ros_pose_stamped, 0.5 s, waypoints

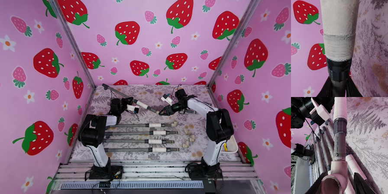R 344 -59 140, -6 86 -51, 60 -37 -71, 47. L 475 164 135, 82 -51 -24, -20 14 -97, 22. Camera -133 45 894, 64 1 -77, -1 -100 -2
right_pose: {position: {x: 0.3438, y: -0.0587, z: 0.1402}, orientation: {x: -0.818, y: -0.290, z: -0.133, w: 0.479}}
right_gripper: {position: 0.0469}
left_pose: {position: {x: 0.4754, y: 0.1636, z: 0.1355}, orientation: {x: -0.379, y: 0.692, z: -0.536, w: 0.301}}
left_gripper: {position: 0.0216}

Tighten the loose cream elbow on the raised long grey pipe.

right_pose: {position: {x: 0.3446, y: -0.0777, z: 0.1486}, orientation: {x: -0.819, y: -0.301, z: -0.141, w: 0.467}}
right_gripper: {position: 0.0483}
left_pose: {position: {x: 0.4765, y: 0.1657, z: 0.1322}, orientation: {x: -0.385, y: 0.693, z: -0.529, w: 0.303}}
left_gripper: {position: 0.0000}
